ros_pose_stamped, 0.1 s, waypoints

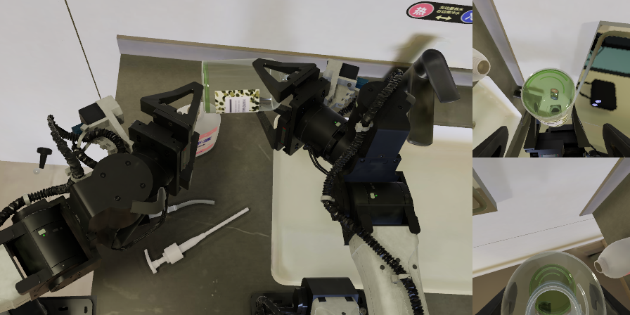R 299 -121 255, 71 65 -28, -29 -9 -95, 70. L 245 -26 272, 81 -53 -24, 27 -2 96, 93. Camera -3 -11 851, 31 -11 -94, -3 -99 11
right_pose: {position: {x: 0.2994, y: -0.1210, z: 0.2550}, orientation: {x: -0.709, y: 0.370, z: -0.203, w: 0.565}}
right_gripper: {position: 0.0698}
left_pose: {position: {x: 0.2452, y: -0.0261, z: 0.2717}, orientation: {x: 0.665, y: 0.420, z: 0.257, w: 0.561}}
left_gripper: {position: 0.0926}

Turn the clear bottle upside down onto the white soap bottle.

right_pose: {position: {x: 0.2965, y: -0.1116, z: 0.2610}, orientation: {x: -0.683, y: 0.378, z: -0.210, w: 0.588}}
right_gripper: {position: 0.0286}
left_pose: {position: {x: 0.2449, y: -0.0257, z: 0.2720}, orientation: {x: 0.665, y: 0.421, z: 0.256, w: 0.561}}
left_gripper: {position: 0.0935}
